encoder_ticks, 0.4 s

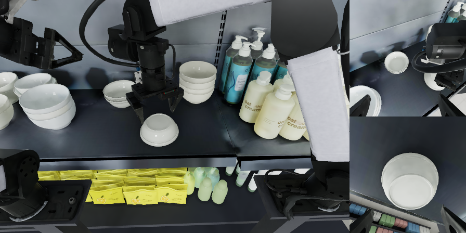R joints 60 124 107 -75 0 30, 206 48 79, -2 -2 -100, 50 -86 0, 91. L joints -4 32 51 -54 22 15, 192 233 259, 73 -43 -53, -51 -86 0, 91. Camera -168 11 393, 75 -3 -66, -3 -100 0
2725,3461,3268,1193,2045,2385,91,1998,2417,2624,1436,2299,2218,91

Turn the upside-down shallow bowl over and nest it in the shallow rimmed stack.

2721,3467,3262,1209,2061,2382,92,1998,2417,2624,1436,2299,2218,92
